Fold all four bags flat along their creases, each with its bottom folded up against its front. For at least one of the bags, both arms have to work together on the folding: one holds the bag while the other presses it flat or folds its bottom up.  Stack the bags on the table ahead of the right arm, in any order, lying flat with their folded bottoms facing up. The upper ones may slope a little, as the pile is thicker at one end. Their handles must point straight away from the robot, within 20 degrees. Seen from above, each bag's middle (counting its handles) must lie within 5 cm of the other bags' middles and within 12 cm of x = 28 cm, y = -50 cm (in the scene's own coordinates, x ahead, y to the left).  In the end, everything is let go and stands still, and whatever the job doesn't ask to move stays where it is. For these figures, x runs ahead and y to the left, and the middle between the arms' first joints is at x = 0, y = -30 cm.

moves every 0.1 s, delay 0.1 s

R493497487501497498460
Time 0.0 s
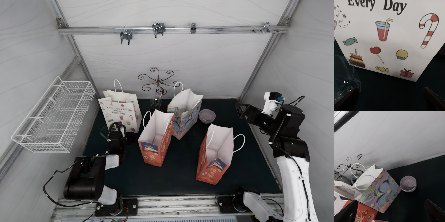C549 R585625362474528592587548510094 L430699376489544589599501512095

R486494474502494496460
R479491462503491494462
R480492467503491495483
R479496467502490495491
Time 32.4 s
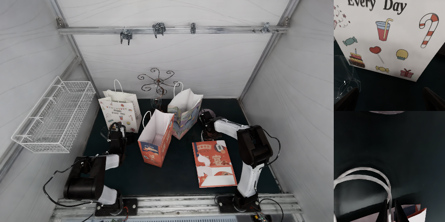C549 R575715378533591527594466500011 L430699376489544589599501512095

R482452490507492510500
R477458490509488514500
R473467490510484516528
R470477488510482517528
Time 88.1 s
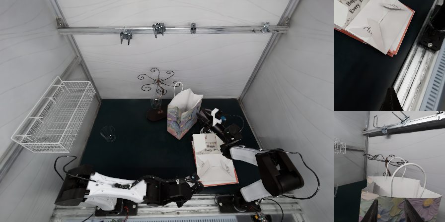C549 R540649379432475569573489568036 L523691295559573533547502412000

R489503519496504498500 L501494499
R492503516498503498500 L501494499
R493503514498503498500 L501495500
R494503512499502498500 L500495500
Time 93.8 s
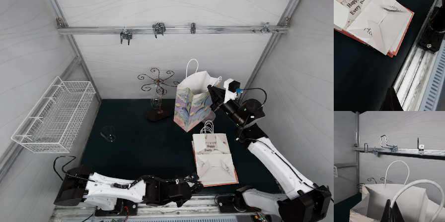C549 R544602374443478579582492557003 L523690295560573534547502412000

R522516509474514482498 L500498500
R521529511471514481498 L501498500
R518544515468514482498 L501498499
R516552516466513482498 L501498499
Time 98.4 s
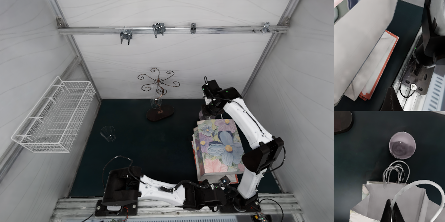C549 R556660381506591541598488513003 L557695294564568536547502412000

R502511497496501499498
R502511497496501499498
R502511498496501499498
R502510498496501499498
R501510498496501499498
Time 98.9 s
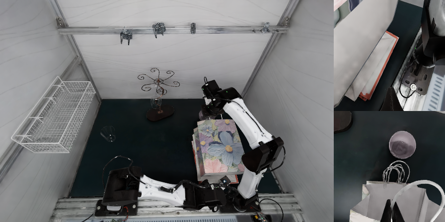C549 R556660381506591541598488513003 L557695294564568536547502412000

R502510498496501499498
R502510498496501499498
R502510498496501499498
R502510498496501499498
R501515493498501499498 L500499503
R502520489500501499498 L500498507
R501520485503501500498 L500498510
R499506487509501502498 L500497511
R498501495511501503498 L500496515
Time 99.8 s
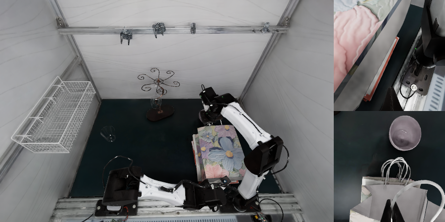C549 R557670376509593535598485514003 L557695294564567537547503412000

R498504502509501503498 L500496517
R497511508507501502498 L500495518
R497514509505501502498 L500495518497501501500
R497511508505501503498 L500494518497500501500
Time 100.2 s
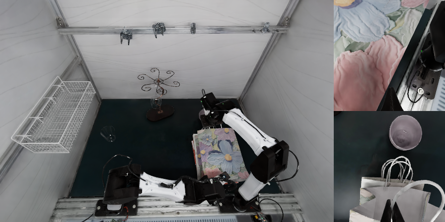C549 R557674375509591540598485513003 L557694299564568537547504412000

R497507506504500503498 L499494517497500503500
R498509506504500502498 L497499520495500506500
R499512504502500502498 L495504523494501510500
R500517503 L493509528493501512500
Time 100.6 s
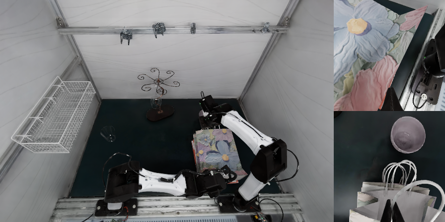C549 R556678377508590543598485513003 L559691304563569536547502412000

R500519503 L491514530492501514500
R501521502 L490519530492501516500
R501522501 L489522529491501517500
R501522500 L488527526491501517500
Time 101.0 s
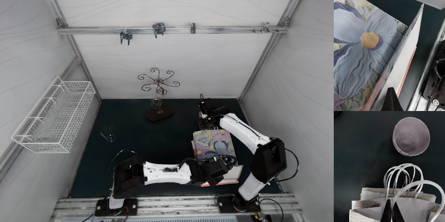C549 R556683379507589545598486513003 L560691313558575532548501412000

R501523500 L486530522490501518500
R501522500 L485532518490501517500
R501520500 L485531515491501516500
R501516499 L485525509492501513500
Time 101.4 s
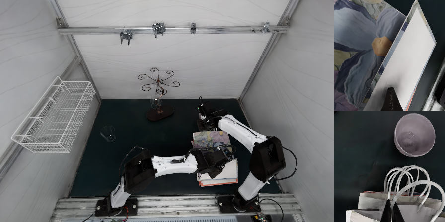C549 R555688380507589546598486513003 L561698323546584527548502412000

R502514498 L485523505493501511500
R502513497 L486521503493501510500
R502513497 L487522503494501509500
R502511497 L487519502494500508500
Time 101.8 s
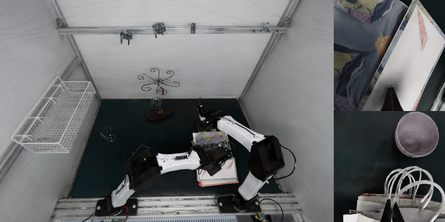C549 R555691381507589546598486512003 L560702325541588524547502412000

R502510497 L487519502495500507500
R502509496 L488517501495500507500
R502509496 L488518501495500506500
R503509496 L488520501495500506500
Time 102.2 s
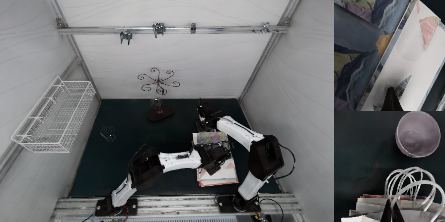C549 R555692381506588546598486512003 L560704326539589523547502412000

R503509496 L488521501495500506500
R503508495 L489520500495500506500
R502508495 L488519500495499506500
R501507495497500500498 L488518499495499506500
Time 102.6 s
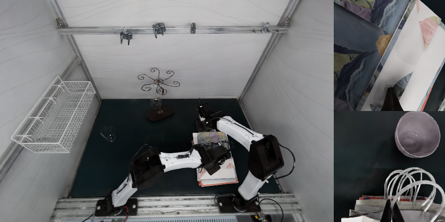C549 R556692381507588546598486512003 L560705327539590522546502411000

R501507495497500500498 L487518499495499506500
R502507495497500500498 L487518499495499506500
R502507495497500500498 L487518499495499506500
R502508495497500500498 L487518499495499506500
R502507495497500500498 L487518499495499506500
R502507495497500500498 L488518499496499506500
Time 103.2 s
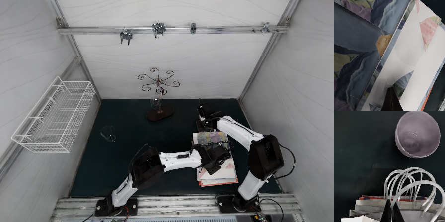C549 R556692381507588546598486512003 L560705327539590521546501411000

R502507495497500500498 L488517499497499506500
R502508495497500500498 L488517499497499506500
R502508495497500500498 L488517499498499506500
R501507494497500500498 L488517499498499506500
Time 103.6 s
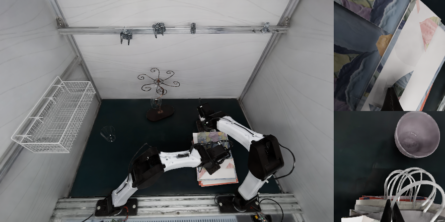C549 R556692381507588547598486512003 L560705327539590520546500411000

R501507494497500500498 L488517498498499507500
R501507495497500500498 L488517499498499507500
R502507495497500500498 L488516499498499506500
R502507495497500500498 L488516499498499506500
R502507495497500500498 L488517498498499506500
R501507494497500500498 L488517498498499506500
R501507494497500500498 L488516499498499506500
R501507495497500500498 L488517499498499506500
R501501497497500500498 L495504499499500504500
R501496499497500500498 L502492500500500501500
R500495499497500500514 L502483500
R500493500497500501507 L502474500500500499500
R500492501498500501505 L489466497501500498514
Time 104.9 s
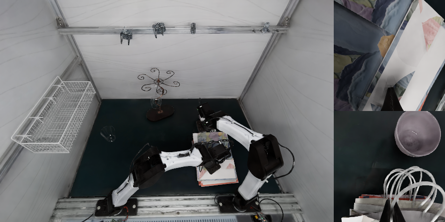C549 R556692381507589544598486512008 L560705327537591519546500411000

R499491504 L478459495501500497506
R499492505 L479461494501500496500
R498489505 L474455494502500494506
R498486504 L471455495503501493512
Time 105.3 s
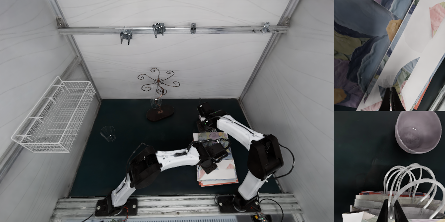C549 R556692379508590542598486513009 L554702326533593518547500412006

R497483505 L463460493503501494507
R497476502 L463461495503501493513
R498468500 L463462495503501492512
R498462499503500502500 L463464495503502492507
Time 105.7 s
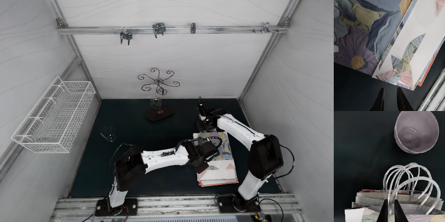C549 R556689379508591542598486513009 L541697325532593519548501412023

R499467499503501502500 L477468496503502492500
R500463497503501502519 L478469495503503492513
R500457495503501502519 L474471494502503492513
R499450495504500502511 L465473492502503493507
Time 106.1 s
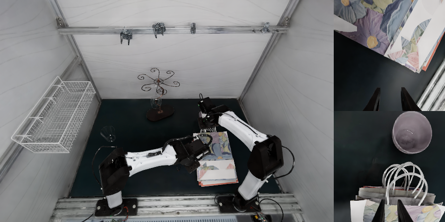C549 R556684379508591541598485513018 L531693325533592520548501413031

R499456495504500502500 L473472494502502493500
R499461493503500502522 L479473494502503493512
R499466492502500501521 L482478493502503494512
R498466493503500501511 L480482492501503495507
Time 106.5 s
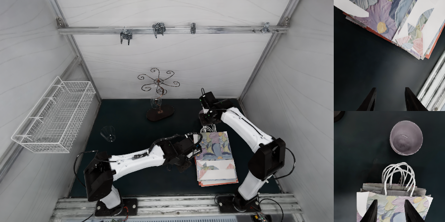C549 R557673378508591542598486513044 L520689324535592520548501412046

R498469495503500501500 L482481493502502495500
R499474495 L486480494502502494500
R500477497 L489482494502502495500
R499479497 L490483494501502495500
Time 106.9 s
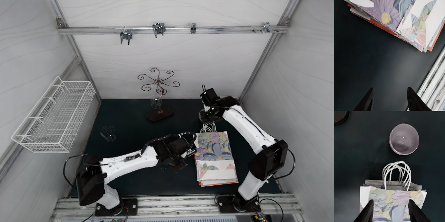C549 R556667377508591542598486513049 L515688323535592520548501412049

R499480498503501501500 L491484494501502495500
R498481499503501501500 L491484494502502495500
R498481500503500501500 L491483494502502495500
R498484500503500501500 L494484494502503495500
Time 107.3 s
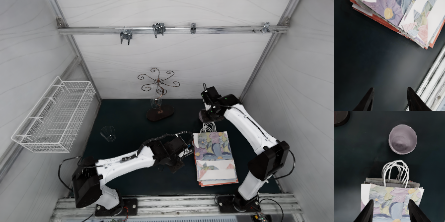C549 R557664376507591542598486513049 L512687323534592519548500412049

R498488501 L496485495502502495500
R498491501 L498486495502502495500
R498491502 L499486495501502495500
R497491502 L500486495502502495500
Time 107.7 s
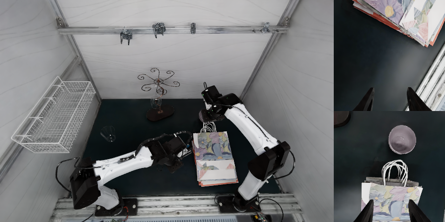C549 R557663376507591542598486513049 L510687323534592519548501412049

R497491503503500501500 L500485495502502494500
R497491503503500501500 L501485496502502494500
R497491503503500501500 L501485496502502494500
R497491503503500501500 L501485496502502494500
R497491503503500501500 L501485496502502494500
R497492503 L501485496502502494500
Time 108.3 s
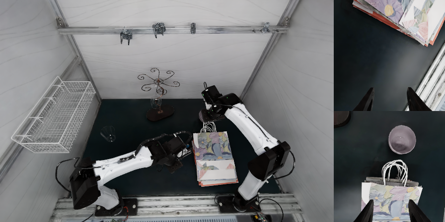C549 R557662376507590542598486513049 L510687322534592519548500412049

R498495502 L501485496502502494500
L501485496502501494500
L502486497502501495500
L502491498501501497500
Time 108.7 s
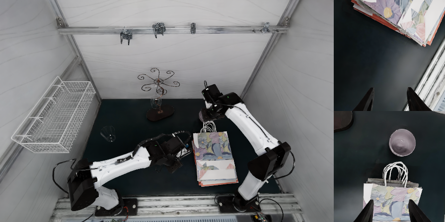C549 R556660376506590544598487513049 L510685322537591520547500412049

L502496498
L502497498
L502497499
L502497499
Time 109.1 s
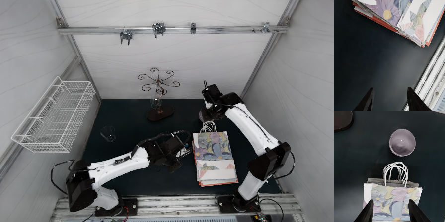C549 R556660376506590544598487513049 L510684322538591520547500412049

L502497499
L502497499
L502497499
L502497499
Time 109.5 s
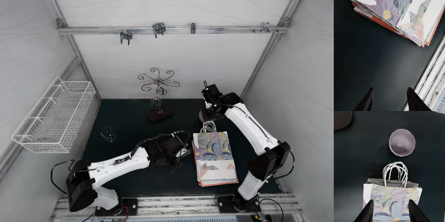C549 R556660376507590544598487512049 L510684322538591519547499412049

L502497499
L502497499
L501497500
L501497501
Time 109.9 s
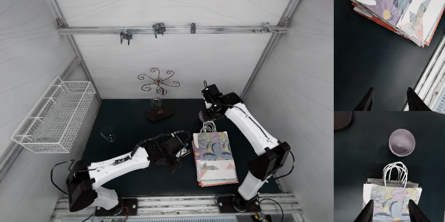C549 R556660376507590544598487512049 L510684322538591519547499412049

L501497501
L501497500
L501497500
L501497500
L501497501
L501497501
L501497501
L501497500
L501497501
done
